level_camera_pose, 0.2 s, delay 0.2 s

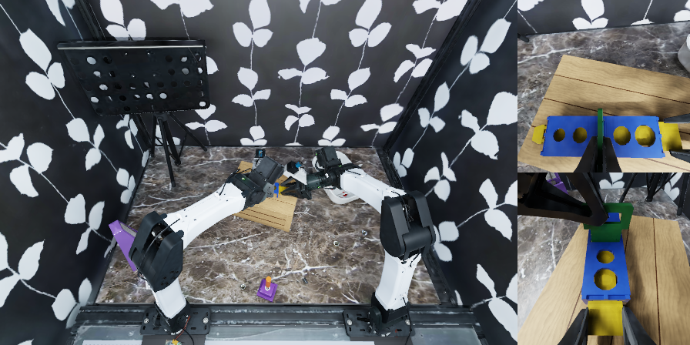R 99 722 510, -86 51 7, 8 0 100, 33. L 5 679 507, 3 70 71, 100 2 -7, 4. Camera 871, 1 78 63, 100 -1 0
R525680378414551507508500600033 L501670377503570571600502493004

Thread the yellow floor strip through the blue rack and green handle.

R524681378413550506507501600022 L501670377504570571600501493000
